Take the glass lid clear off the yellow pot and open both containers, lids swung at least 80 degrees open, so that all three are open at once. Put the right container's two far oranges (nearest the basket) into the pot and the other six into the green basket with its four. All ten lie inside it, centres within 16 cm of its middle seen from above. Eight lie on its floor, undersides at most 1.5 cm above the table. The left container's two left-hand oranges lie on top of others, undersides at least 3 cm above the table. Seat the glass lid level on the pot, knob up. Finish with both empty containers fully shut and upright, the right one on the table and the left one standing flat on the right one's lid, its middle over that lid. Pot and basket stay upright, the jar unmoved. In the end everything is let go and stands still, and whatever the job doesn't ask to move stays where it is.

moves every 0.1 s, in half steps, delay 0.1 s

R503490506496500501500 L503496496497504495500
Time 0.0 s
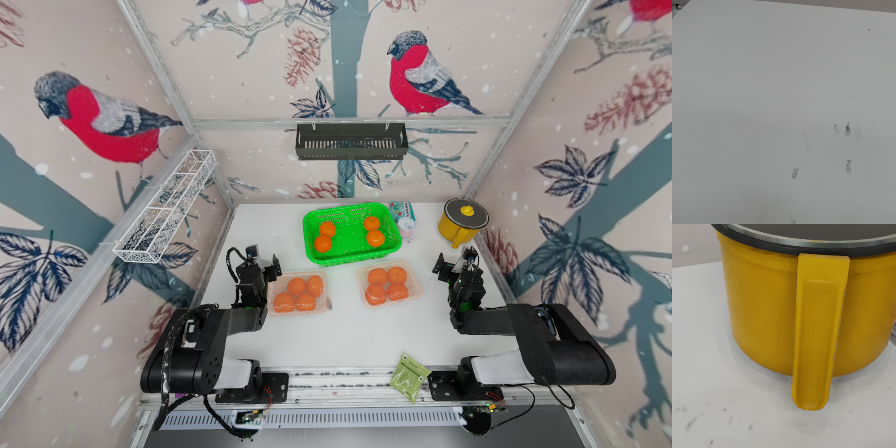C550 R604675356532522592594500467094 L428677356476530592597503524094

R509482511492500501500 L505490493491506491500
R516458527483500504500 L514480484482514481500
R525442538477500507500 L517472478475520474500
R528438542464498511494 L525476463462528466500
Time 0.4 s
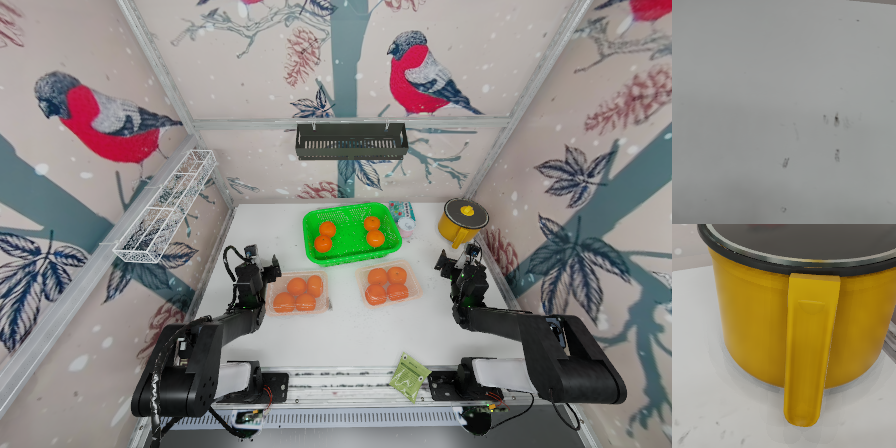C550 R607666361533524591594500466094 L429672355482534592598498520094

R529450540450496513494 L538494449449536461500
R527462536435492517488 L548510428436544453500
R528464534429492518488 L559518413429548446500
R528468530424490522488 L567516400424548439500
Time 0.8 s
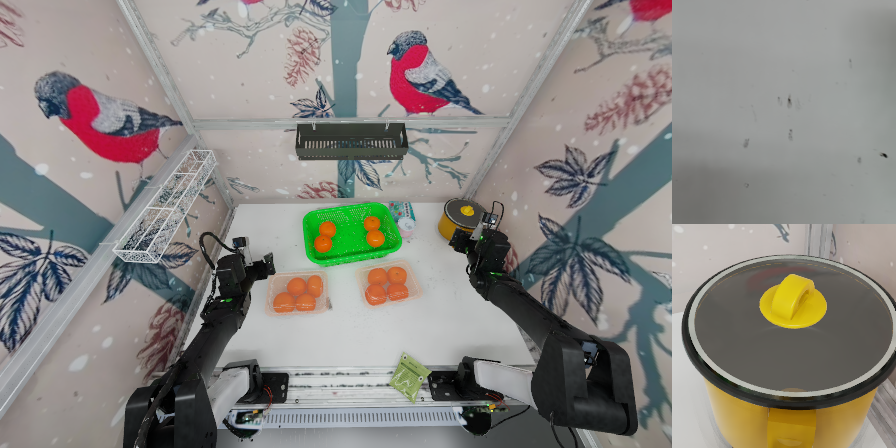C550 R614647372532538587594499465079 L430666349503553585598483507094

R525480526420490523488 L574508389421550432500
R522490515422490523489 L577500386421546428500
R517490508426490522493 L575498381420542426500
R512500500433490519500 L566500392431534434500
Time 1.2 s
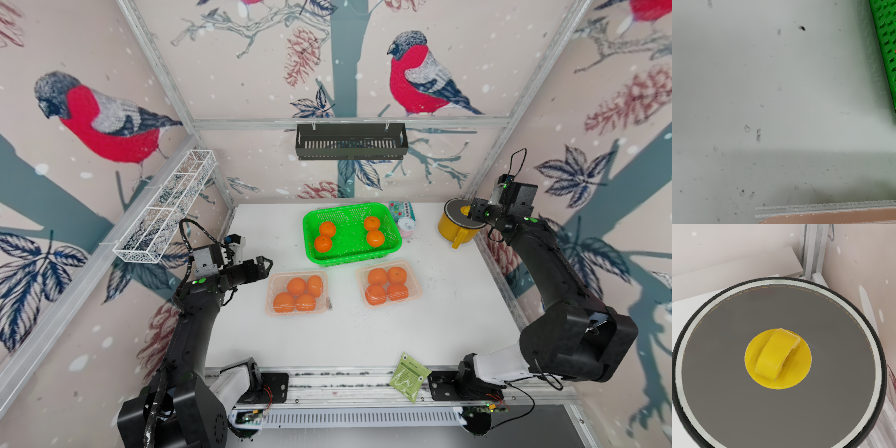C550 R621634384526563573595499467065 L436665338535573559590456501094

R511506495441490518500 L554498407443528444500
R507530493449492515500 L542514431463520460500
R505546495458494512500 L533528454480514473500
R500568500468494510500 L524520471490508482500
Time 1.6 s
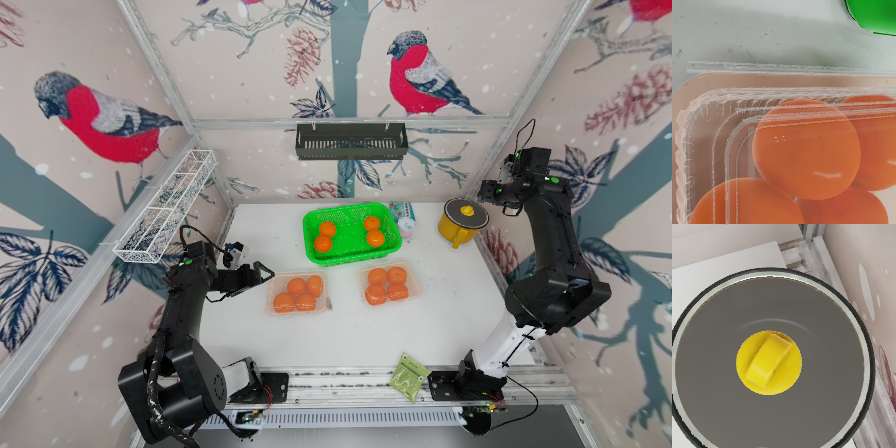C550 R625631389521577561595499470064 L441668329554575537580440505094

R501576508477494507500 L517512480494506487500
R501558504485496506500 L512502490497504490500
R502538502492496503500 L511498491497502490500
R500522500494498503500 L511498491497502492500
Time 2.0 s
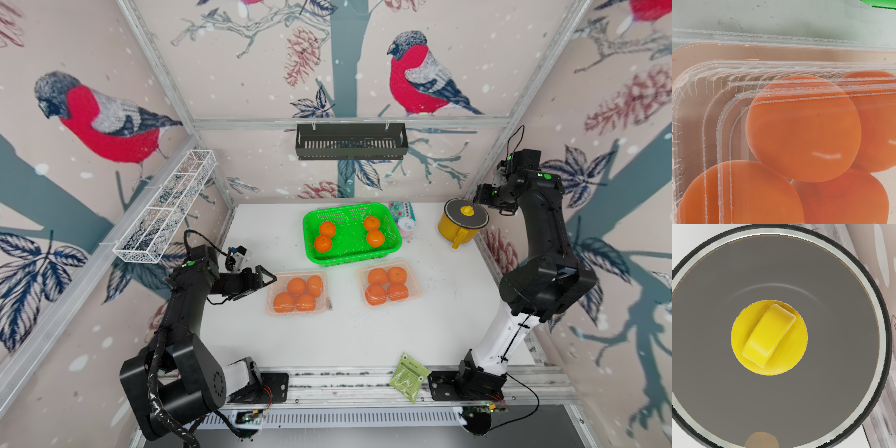C550 R625639390518582555596499471064 L442669327556575535579439505094

R500516502 L511498491497502492500
R500512502 L509498491497502492500
R500512502 L509498491497502492500
R500512502 L509498491497502492500
R500510502 L510498489497502492500
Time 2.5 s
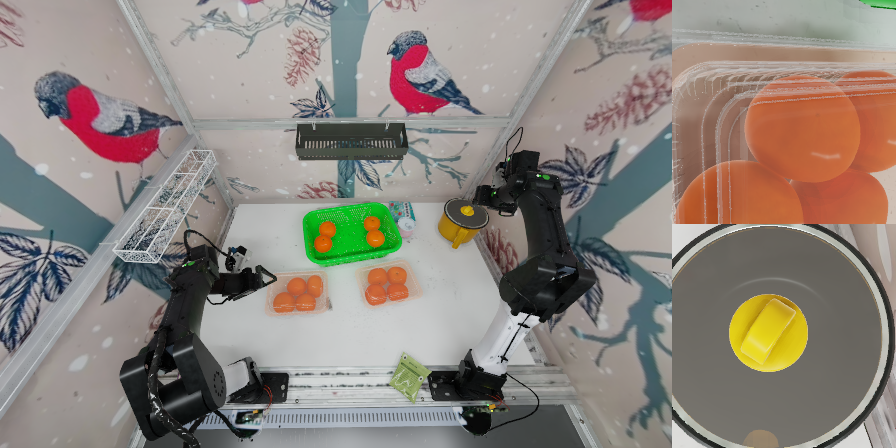C550 R625640390518582554596499471064 L442669327556575535579439505094

R500508500 L509498491497502492500
L509500491497502492500
L509500491497500492500
L507500491497500494500
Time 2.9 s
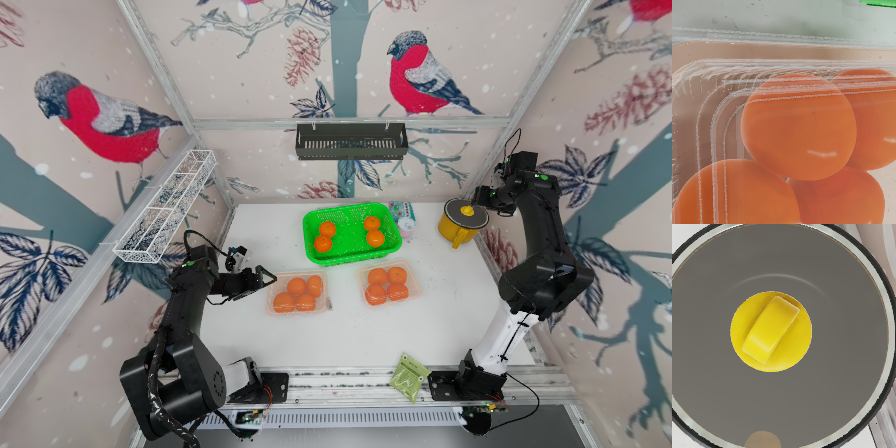C550 R625641390517583553596499471064 L442669327557574535578438504094

L507500491497500494500
L507500493497500494500
L507500493497500494500
L507500493497500494500
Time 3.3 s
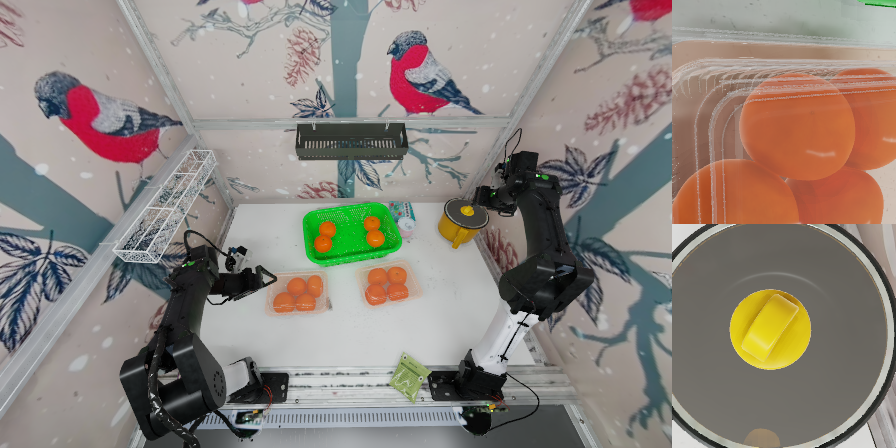C550 R625641390517583553596499471064 L442669327557574535578438504094

L507500493497500494500
L507500493497500494500
L505500493497500494500
L505502493
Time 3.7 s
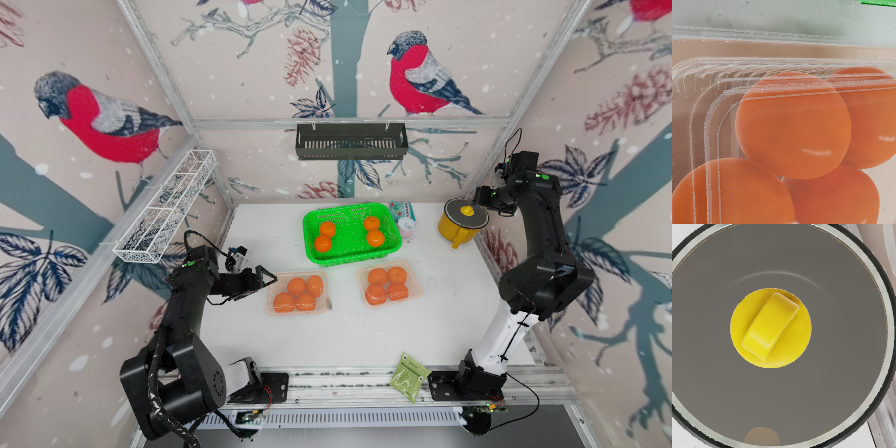C550 R625641390517583553596499472064 L443669327558573535577436505094

L503502494
L503502496
hold
hold
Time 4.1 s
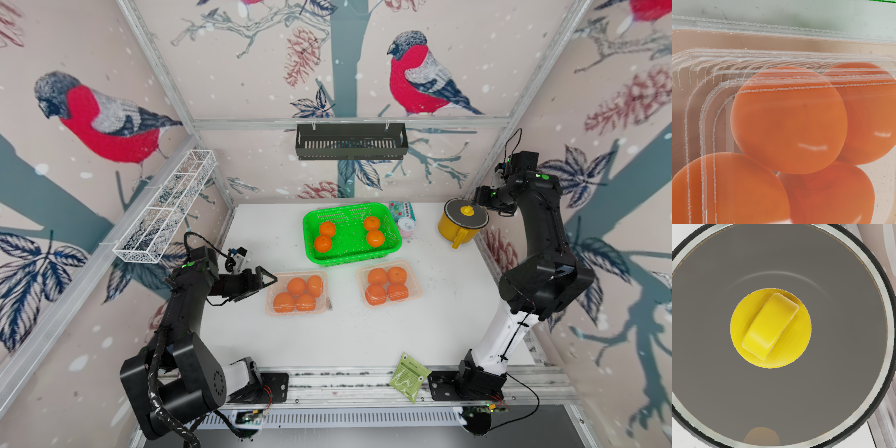C550 R625641390517583553596499472064 L443669326559573534576436505094

R503514521505512497494
R507530539507526495494
R514548560513550492488
R516568575516570490488
R517570577516578488488
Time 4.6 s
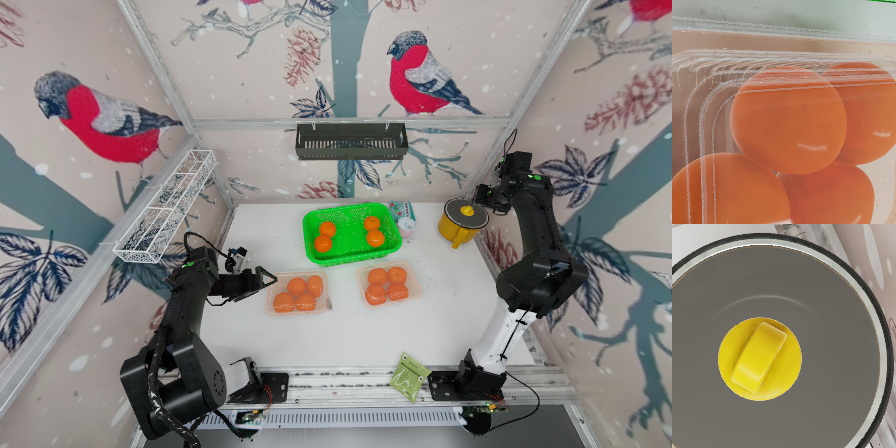C550 R626645396527581553590498457049 L443669326559573534576435505094

R524560574520582487494
R532542559520572487500
R532526543522560487500
R527520522518540490500
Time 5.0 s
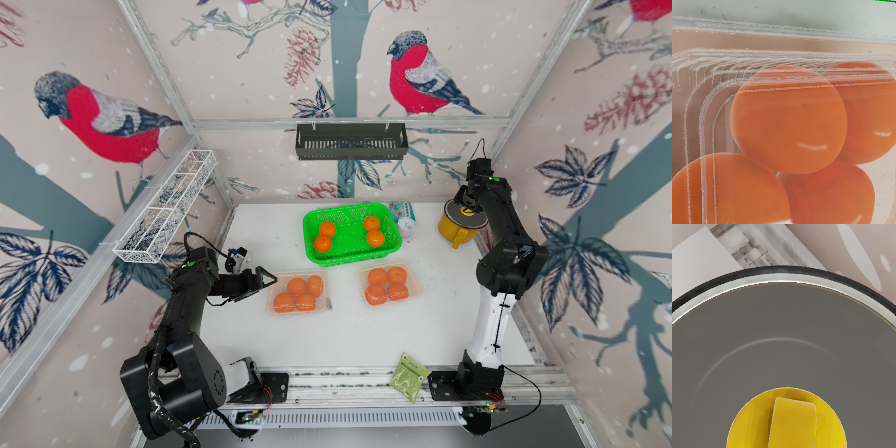C550 R627658408545577545573497431044 L443669326559573534576435505094

R519520509513526492500
R511514506509516493500
R506508501505512493500
R504492503507508493500
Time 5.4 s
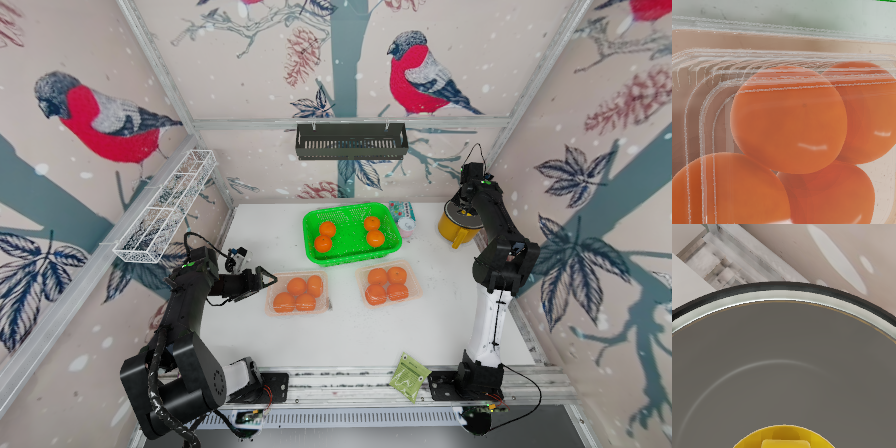C550 R629661409550575543566499425044 L443669326559573534576435505094

R502492500505508495500
R500494498503506494500
R500496498503506494500
R500496498503506494500
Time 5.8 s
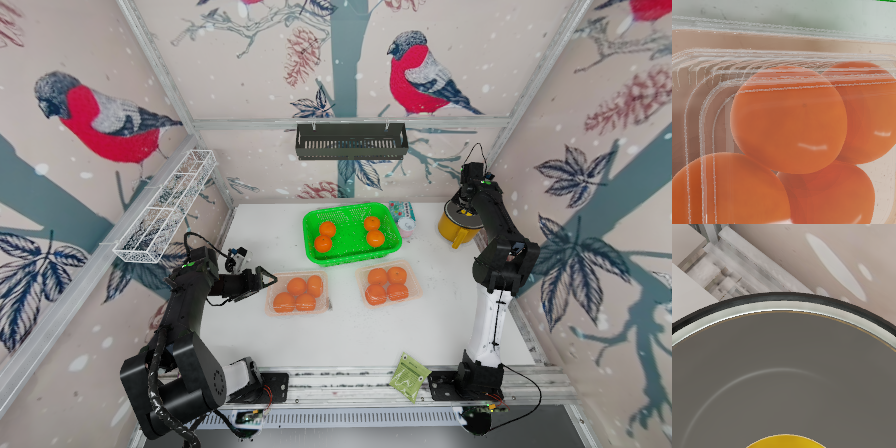C550 R630661409551574544566499425044 L443669326559573534576435505094

R500496498503506494500
R500496498501506494500
R501496496501504494500
R501496496501504494500
R499496496501504494500
R499496496501504494500
R499496496501504494500
R501498496501504494500
R498496498501504494500
R498494498
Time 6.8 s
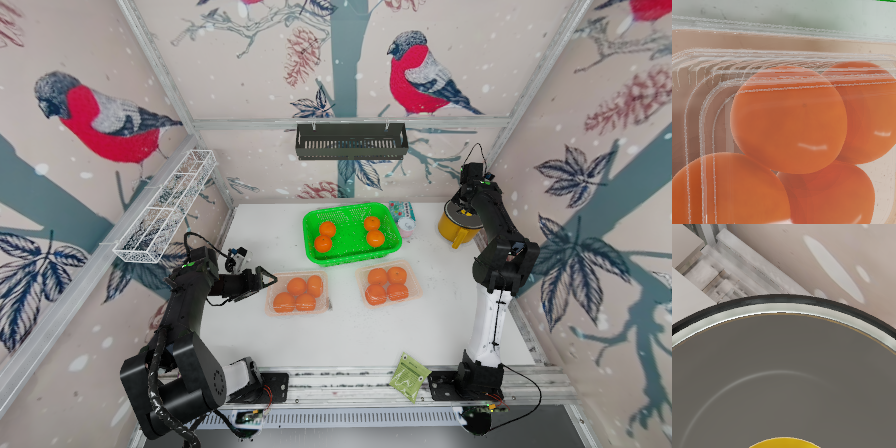C550 R630662409551574543565499424044 L443669326559573534576435505094

R500492498
R500492498
R500492498
R500492498
R500492498
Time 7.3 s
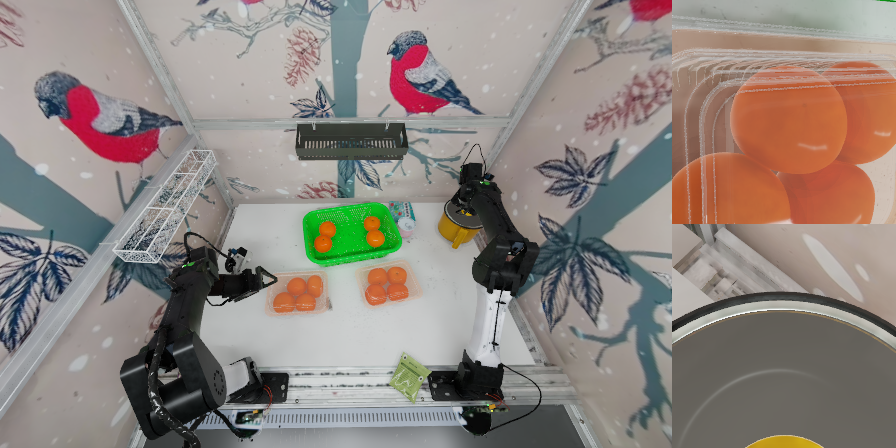C550 R630661409552574543565498424044 L443669326559573534576435505094

R498492498
R498494498
R500494498
R502490498
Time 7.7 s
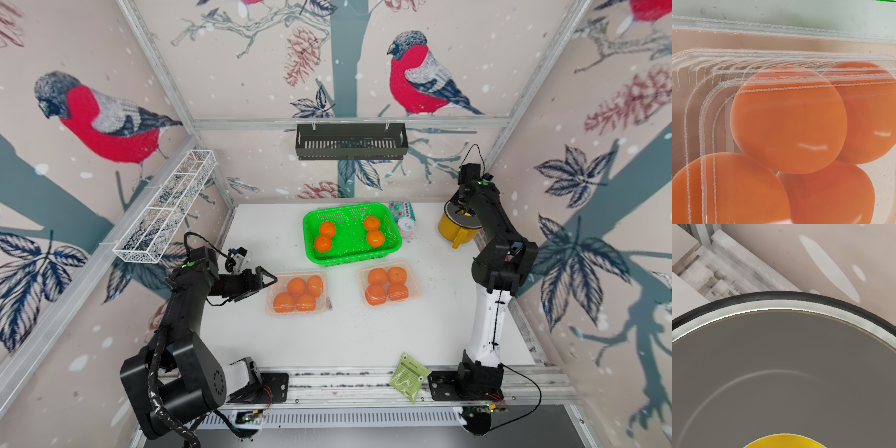C550 R630662409553573542565497424044 L443669326559573534576435505094

R502490498
R502490498
R502494498502500500494
R502496498502500500494
R503502496502500500495
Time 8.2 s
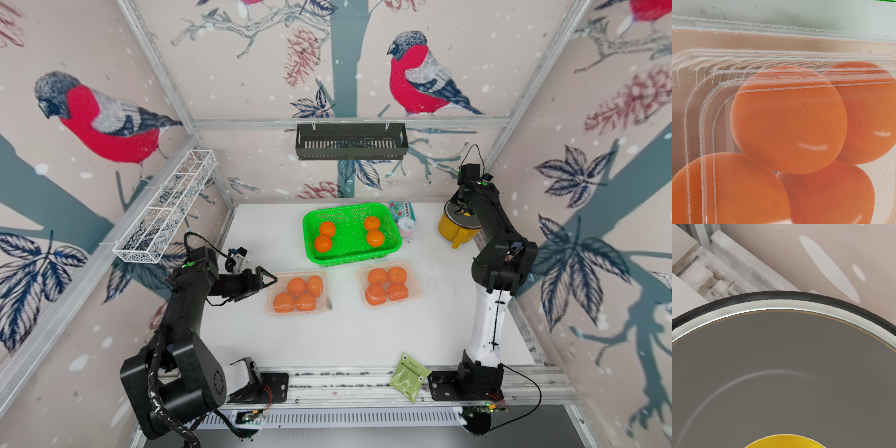C550 R630663409553573542564497424039 L443669326559573534576435505094

R502504498
R502502498
R502496500506500501500
R502502498
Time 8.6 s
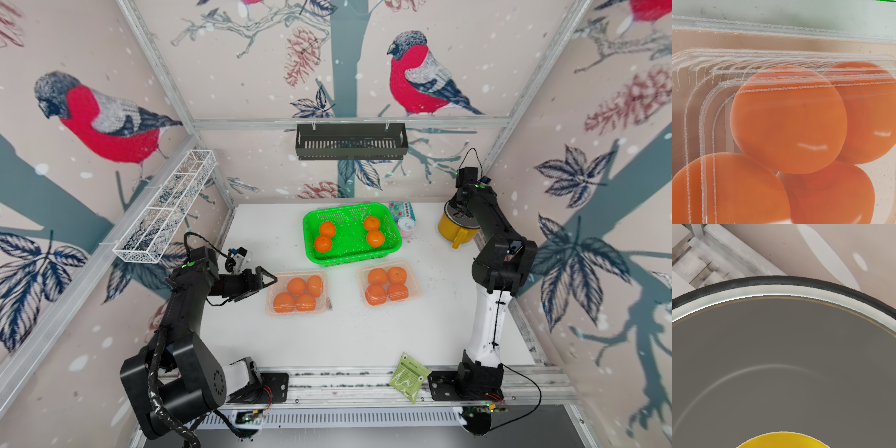C550 R630665409554573542564497423037 L443669326559573534576435505094

R500508498
R500510498
R498510498
R498510498
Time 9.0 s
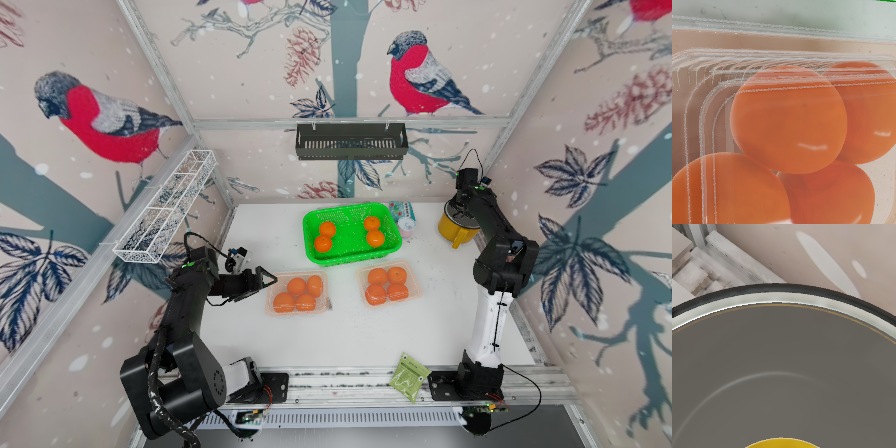C550 R630665409555571543564498423037 L443669326559573534576435505094

R497512495
R497512495497498506494
R497512495497498506494
R495512495497498506488
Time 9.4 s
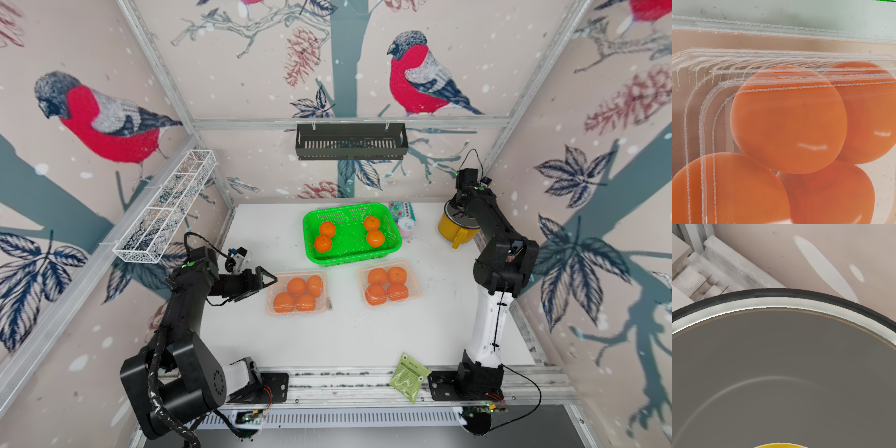C550 R631665409556571543563498422032 L443669326559573534576435505094

R494512497497498506488
R494512497497496508488
R494512497497496508488
R492512497497496508489
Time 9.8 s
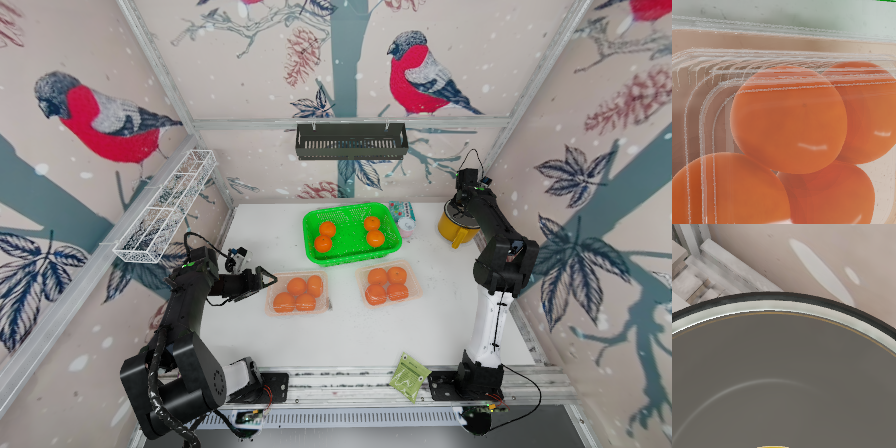C550 R631665409557570543562497422018 L443669326559573534576435505094

R492512497497496508490
R490514497497496508494
R492512497497496508494
R492490497497496508494
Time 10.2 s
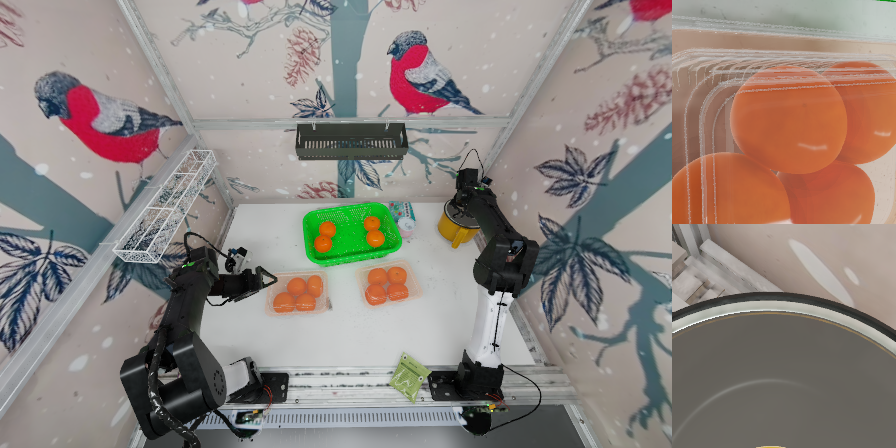C550 R631665409557570543562498422017 L443669326559573534576435505094

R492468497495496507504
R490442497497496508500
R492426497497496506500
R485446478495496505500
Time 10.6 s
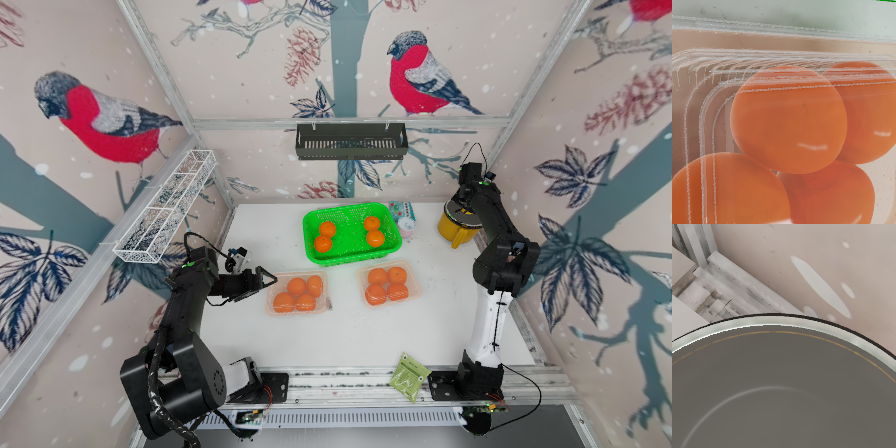C550 R631656409556570545563500422015 L443669326559573534576435505094

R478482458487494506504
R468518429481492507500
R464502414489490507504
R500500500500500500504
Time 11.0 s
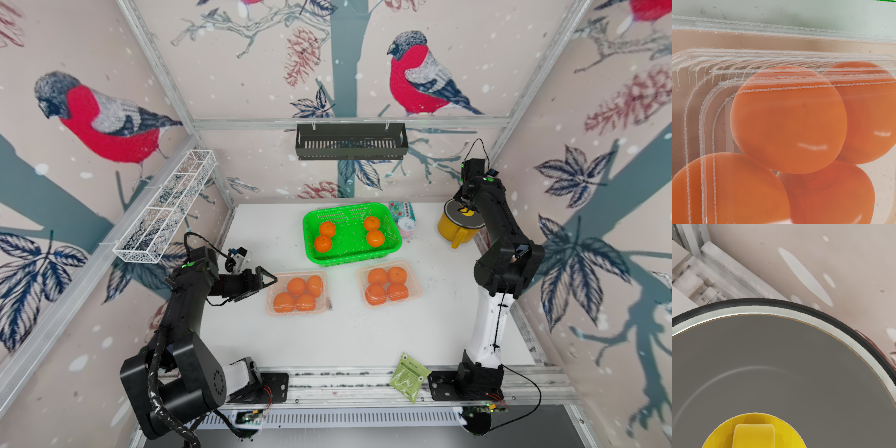C550 R627657400554575538564492424005 L443669326559573534576435505094

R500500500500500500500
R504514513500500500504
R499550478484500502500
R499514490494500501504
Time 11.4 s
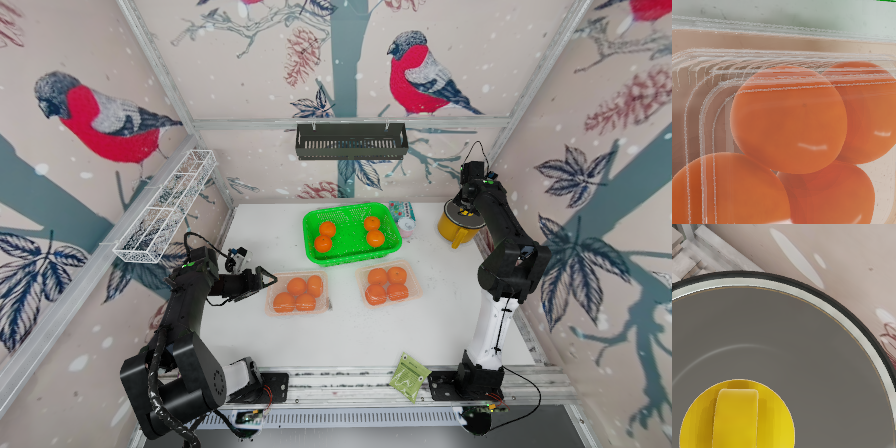C550 R627658400555574539564493424000 L443669326559573534576435505094

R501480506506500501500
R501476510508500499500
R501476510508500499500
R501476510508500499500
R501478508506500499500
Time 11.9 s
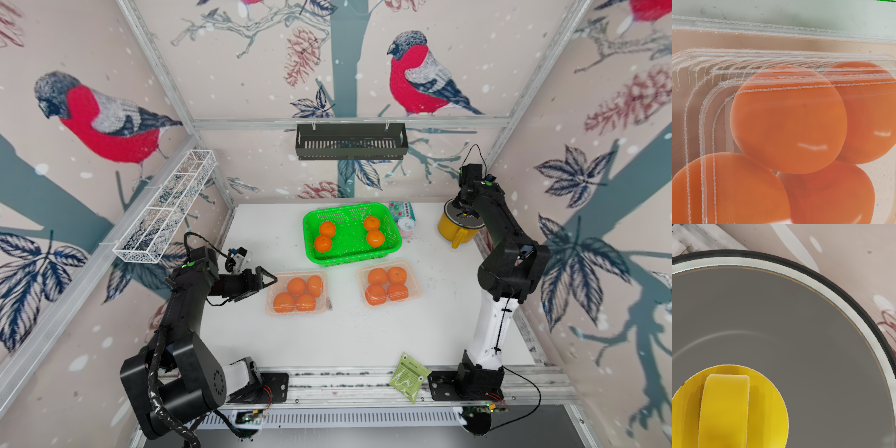C550 R627657400555574539564493424000 L443669326559573534576435505094

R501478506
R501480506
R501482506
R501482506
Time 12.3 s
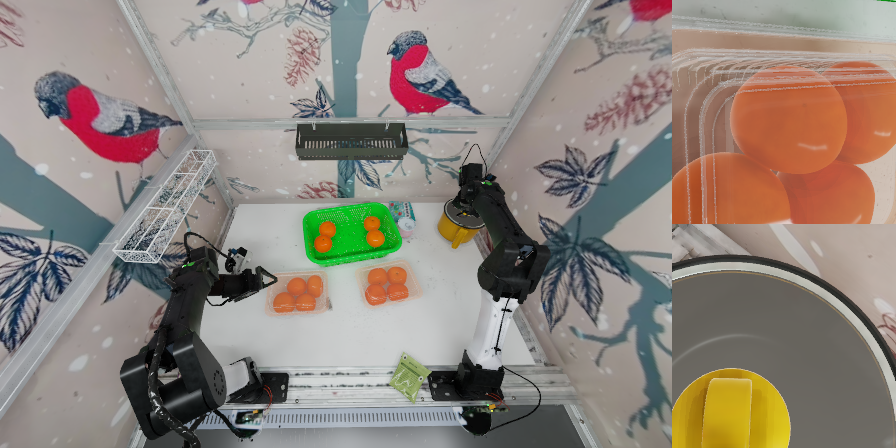C550 R627657400555574540564493424000 L443669326559573534576435505094

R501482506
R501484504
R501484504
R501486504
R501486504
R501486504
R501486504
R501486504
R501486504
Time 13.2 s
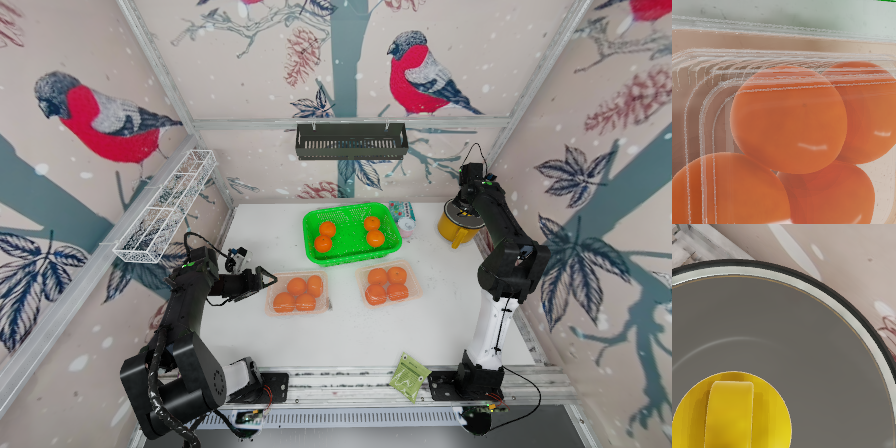C550 R627656401555573540564494423000 L443669326559573534576435505094

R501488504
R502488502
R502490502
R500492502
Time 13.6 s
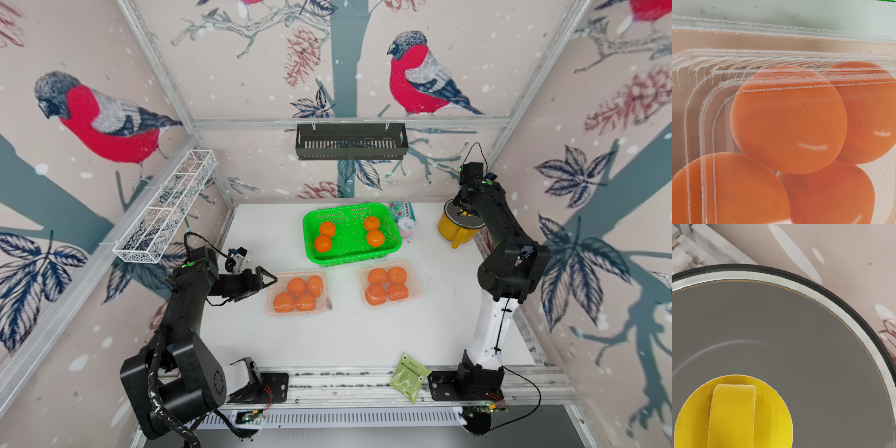C550 R627655401555573541564494423000 L443669326559573534576435505094

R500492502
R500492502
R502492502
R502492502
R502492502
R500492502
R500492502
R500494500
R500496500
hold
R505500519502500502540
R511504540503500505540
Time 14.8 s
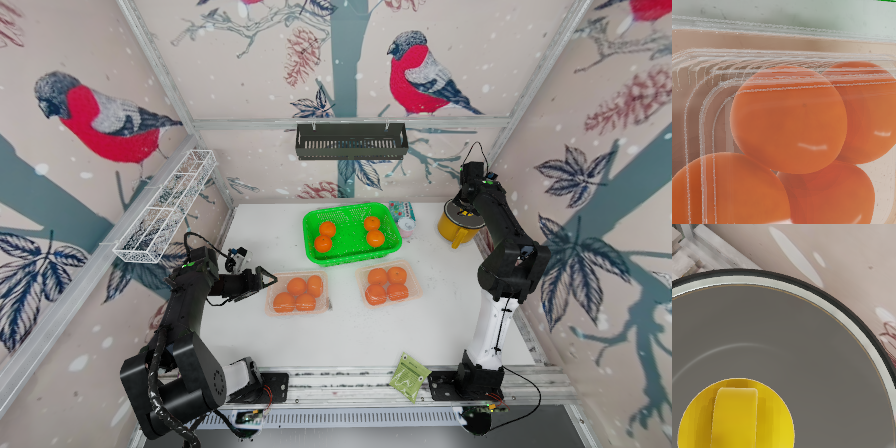C550 R627654401555572542564495423015 L443669326559573534576435505094

R513518548503500505527
R513548540497500506500
R505574519489498507500
R503574508491498507500
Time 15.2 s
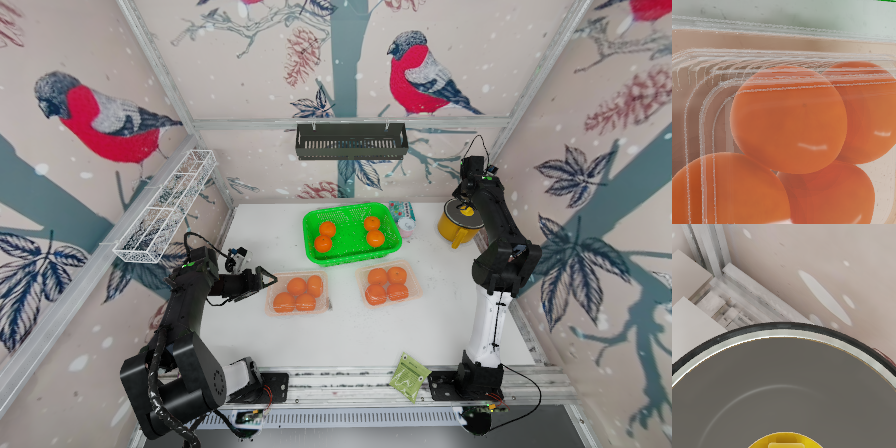C550 R628654409555570545564498423042 L443669326559573534576435505094

R503554505495498507500
R504540503497498506500
R503516505
R506512503
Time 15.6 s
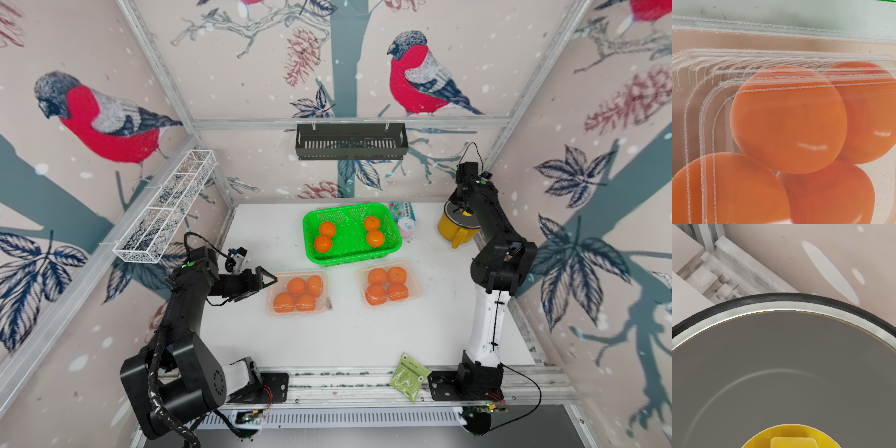C550 R628660409555571543564497423042 L443669326559573534576435505094

R504510501
R504510501
R504508499
R504508499
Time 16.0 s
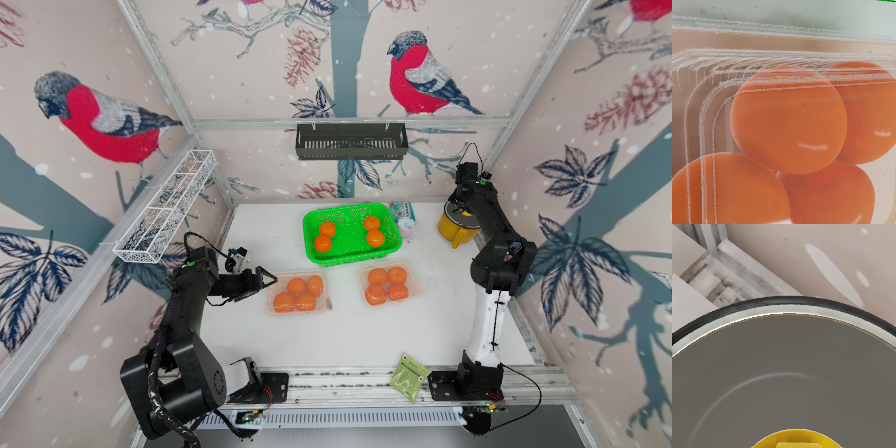C550 R628660409555571544564497423042 L443669326559573534576435505094

R504508499
R504510499
R504510499
R504508499
R502508498
R502508498
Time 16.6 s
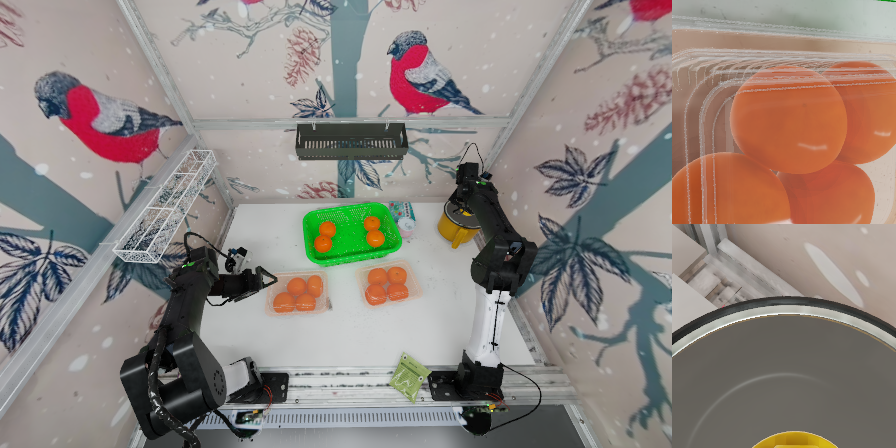C550 R628660409554571544564498423042 L443669326559573534576435505094

R502508498
R502508498
R502506498
R502508498
R502506498
R500506498
R500506498
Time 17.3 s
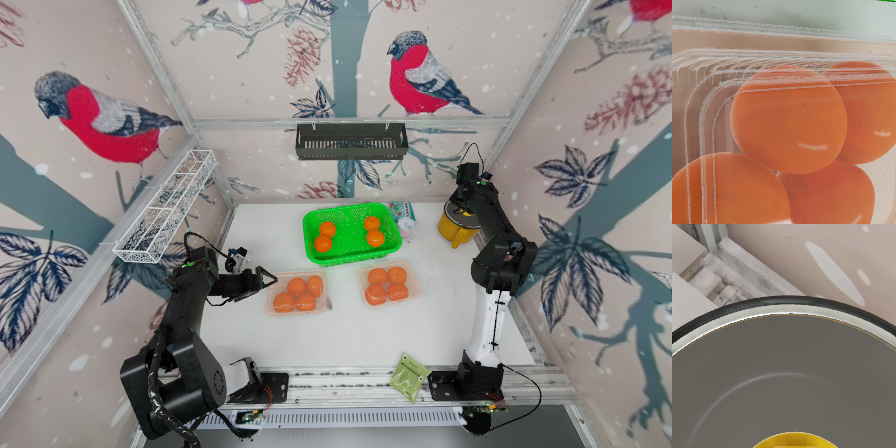C550 R628660409554572544564498424042 L443669326559573534576435505094

R500506498
R500504498
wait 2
R502506498500500502494
R505510495498500502494
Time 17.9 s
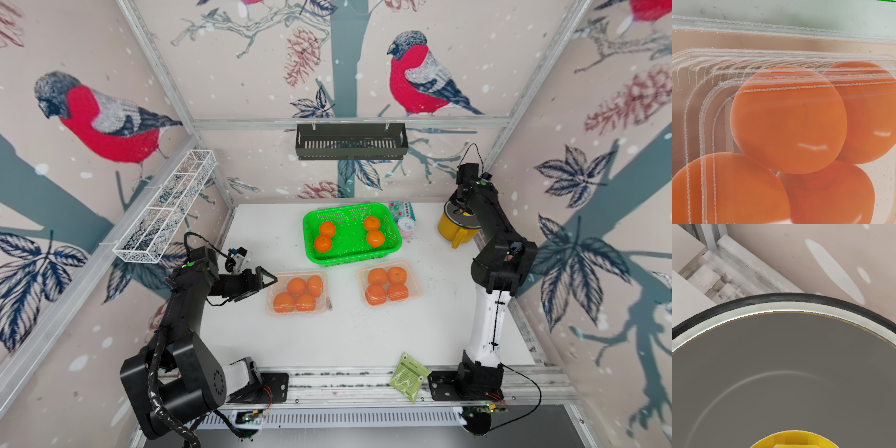C550 R628661409554572544564498424040 L443669326559573534576435505094

R507514495
R509514495
R506514497
R504510499
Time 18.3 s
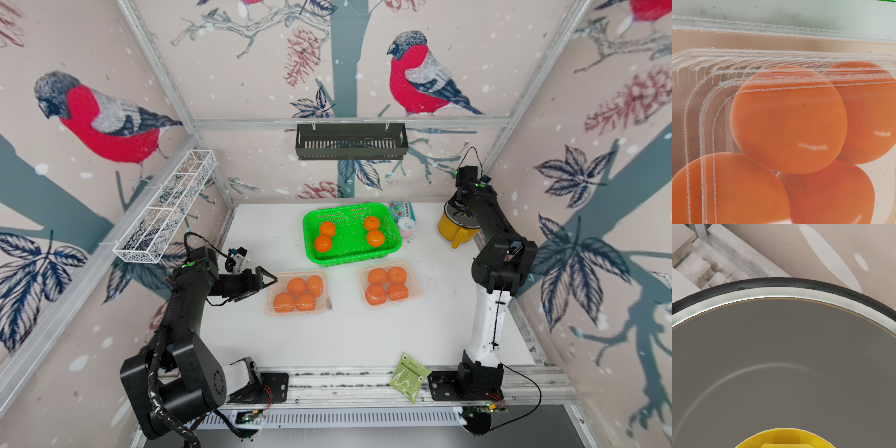C550 R629665408554573542564496423037 L443669326559573534576435505094

R500506500
R500512500
R500514500
R500516500
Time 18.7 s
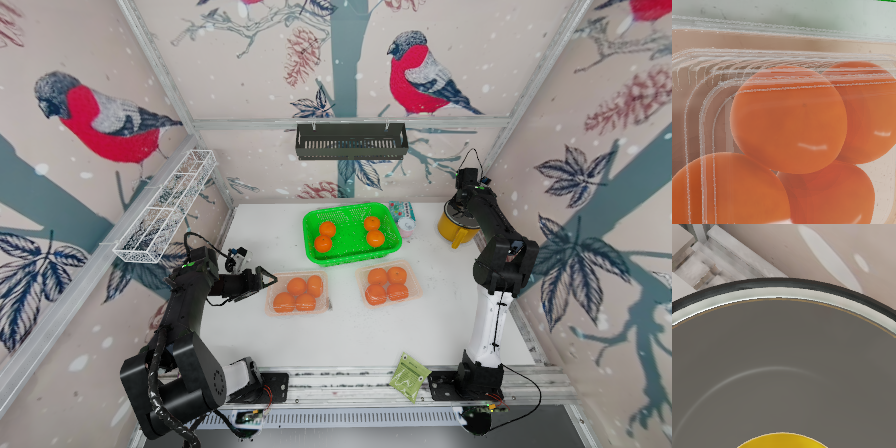C550 R630665409554572543564498423037 L443669326559573534576435505094

R498516498
R499516496
R497516494495498503494
R497516494495498503494
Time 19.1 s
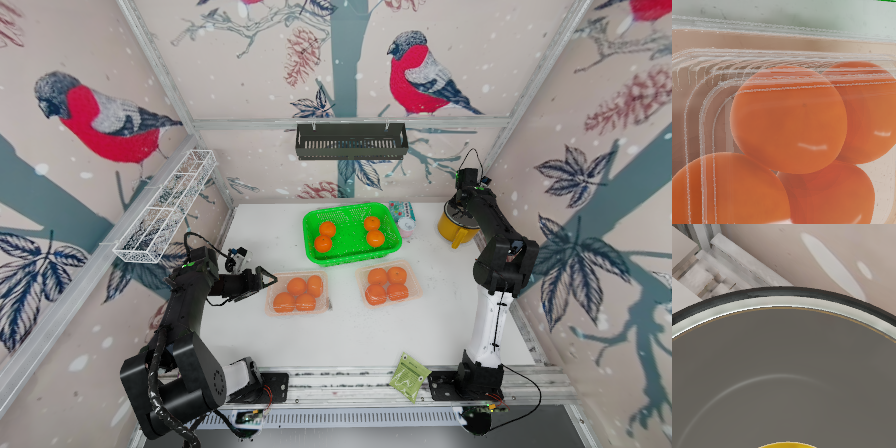C550 R630665409555571544564499423034 L443669326559573534576435505094

R497516494495498503488
R495518493494496503488
R493516493493496505488
R491518495493496505488
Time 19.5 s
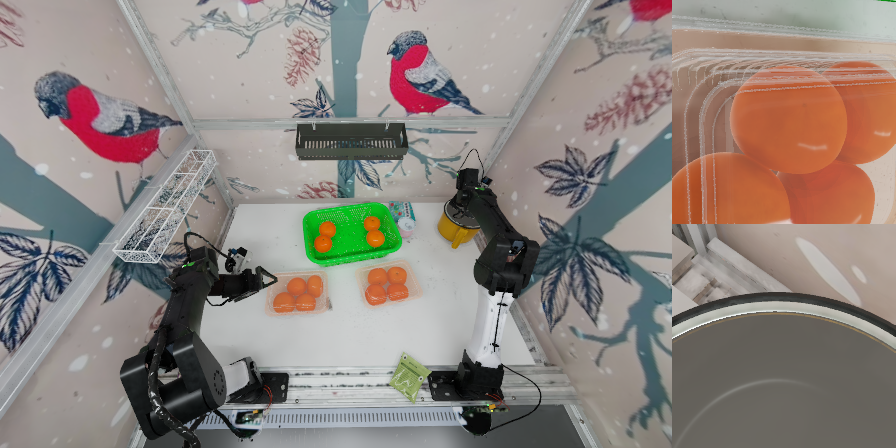C550 R631665409556570544563499422019 L443669326559573534576435505094

R491518495493496505490
R491518495493496505491
R491516495493496505494
R491518495493496505494
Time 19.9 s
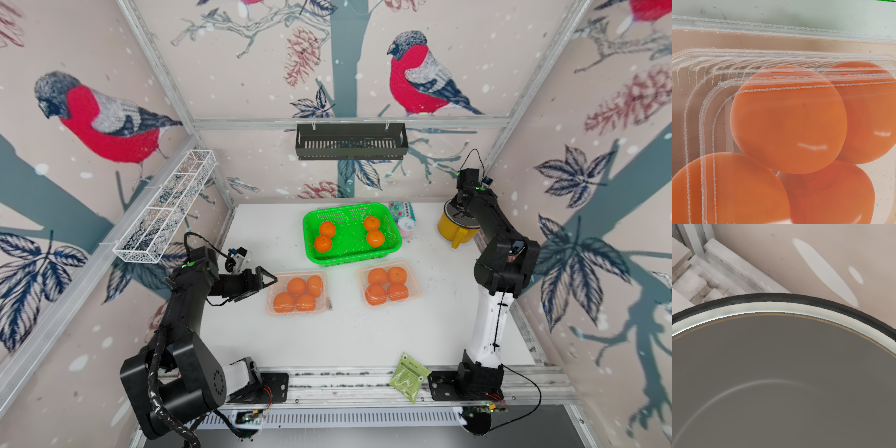C550 R631665409556571544563499422017 L443669326559573534576435505094

R491516495494496503504
R493516495494496503500
R493516495494496503500
R493516493494496503500
R493516495494496503500
R493516495494496503500
R493516495494496503500
R493516495494496503500
R493516495494496503500
R495516493494498503500
R495516493494498503500
R495516495495498503500
R495516493494498503500
R495516493494498503500
R495516493494498503500
R495516495494498503500
R493516495494498503500
R495516493494498503500
R495516493495498503500
R497516494495498503500
R495516493494498503500
R495516495494498503500
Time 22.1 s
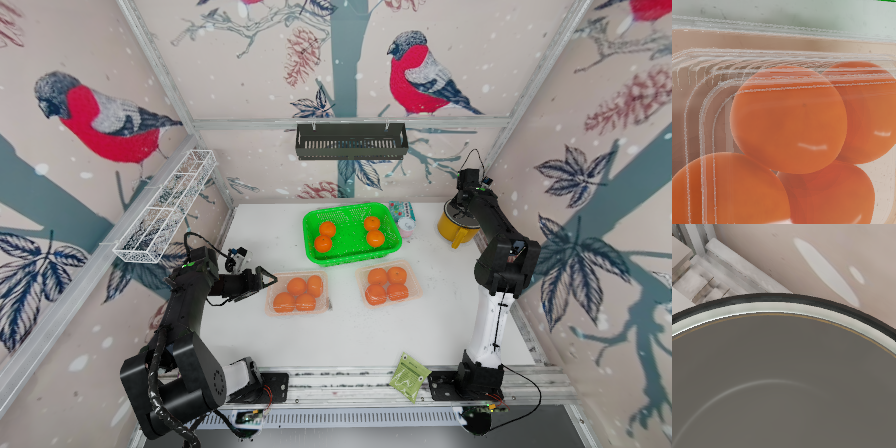C550 R631665409555570544563499422017 L443669326559573534576435505094

R495516495494498503500
R495492493494498503500
R495470493494498503500
R495444493
R499424496
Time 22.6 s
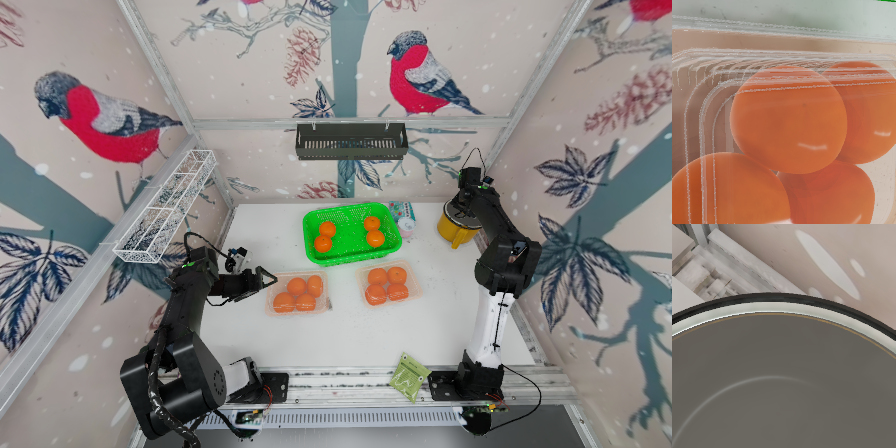C550 R630662408552574543565499424017 L443669326559573534576435505094

R496426485
R490438468
R482462441501500496500
R474452424507498495500
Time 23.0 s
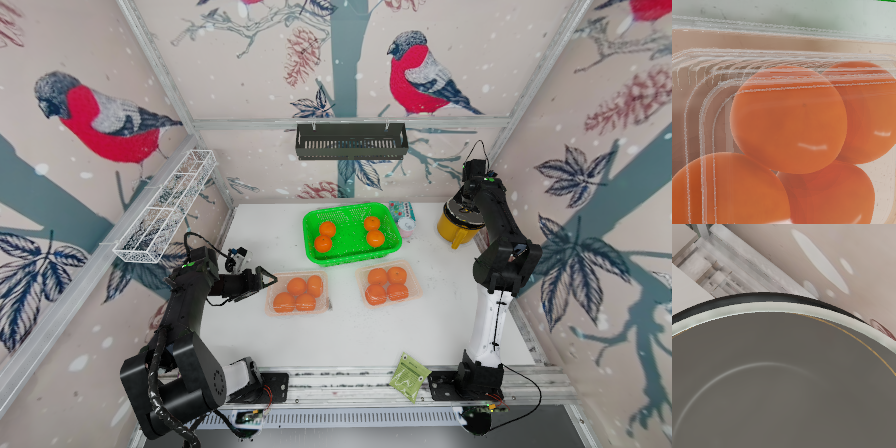C550 R628661403550578538566494425017 L443669326559573534576435505094

R470430409521494493500
R472414413538492491500
R469428407544488492500
R467444406546484490500
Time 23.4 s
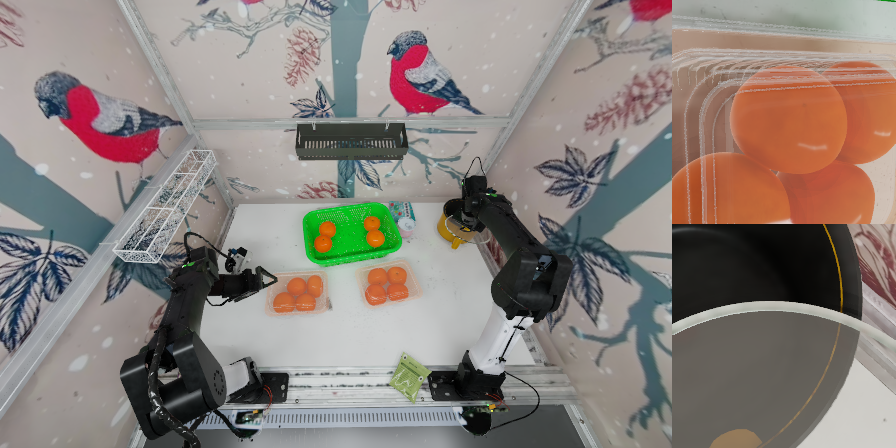C550 R621661380546580538570494429017 L443669326559573534576435505094

R464462408544482492500
R462470410544480492500
R465484430538480491500
R470504443527478492500
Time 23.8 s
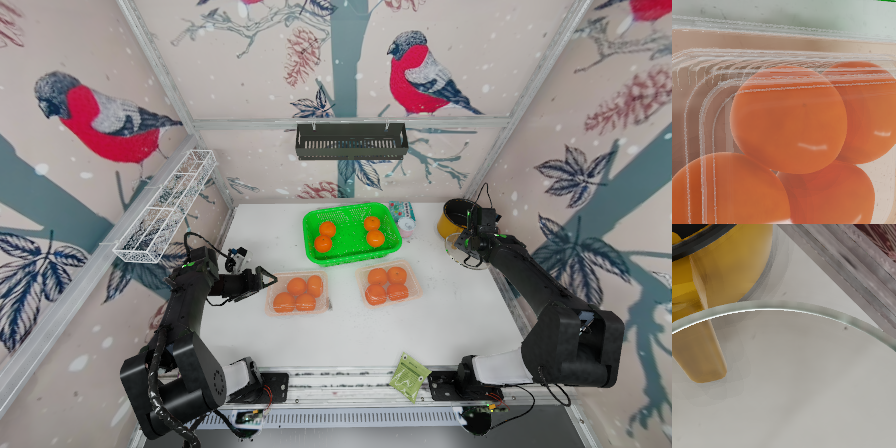C550 R614666356541576550577500436017 L443669326559573534576435505093

R474532470519478493500
R476556483513476492500
R480572501511478493500
R486572516515482494500
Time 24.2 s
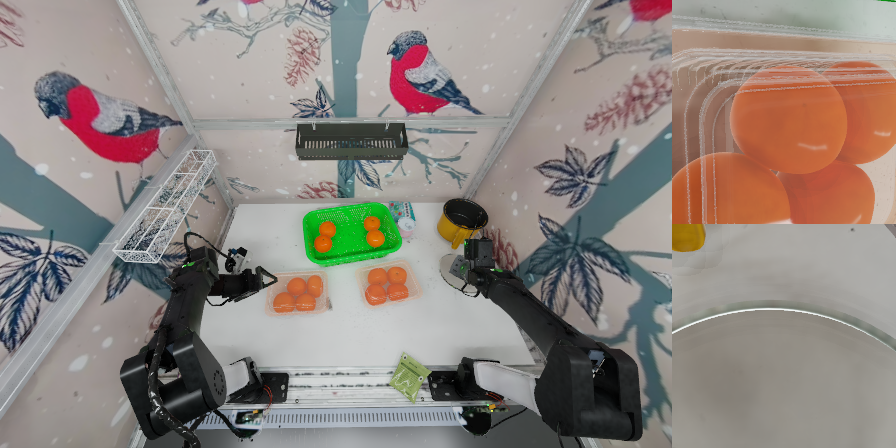C550 R609679346536578551584497445017 L443669326559573534576435505093

R495548538521490493500
R501534549525496493500
R505512553527500494500
R505506547525500493500
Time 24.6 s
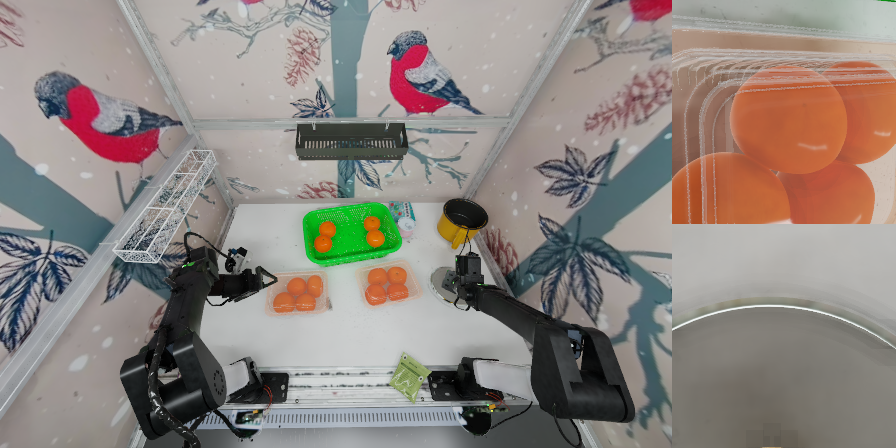C550 R607694344532579552587497451017 L443669326559573534576435505093

R505508533519500495500
R505514523513500494500
R506508515509502495500
R505508509505502497500
